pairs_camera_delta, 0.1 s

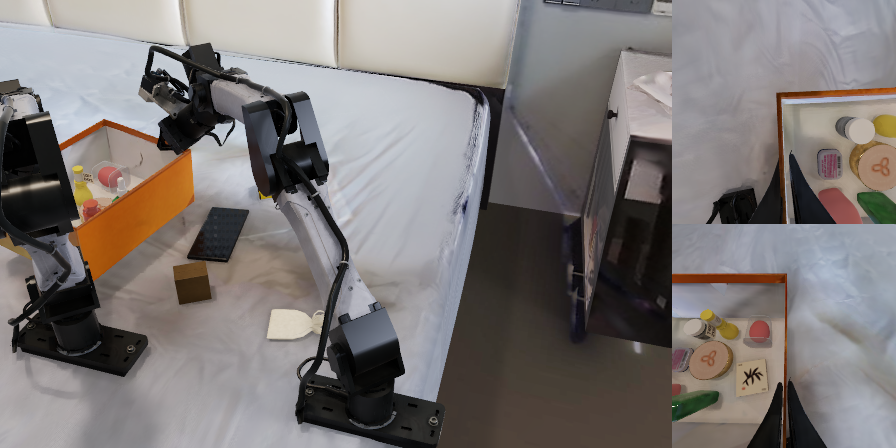R -327 -152 1290, -69 31 66, 46 -51 73, 4. L -533 -14 1128, -41 59 69, 47 -52 72, 4. Camera 787, -1 -80 -60

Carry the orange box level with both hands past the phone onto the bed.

R: position x=-9 y=+9 z=+7 rotation rx=+0.4 ry=-0.6 rz=-1.7 grip=-4 | L: position x=-1 y=+23 z=+10 rotation rx=-1.2 ry=-0.5 rz=-2.7 grip=-4
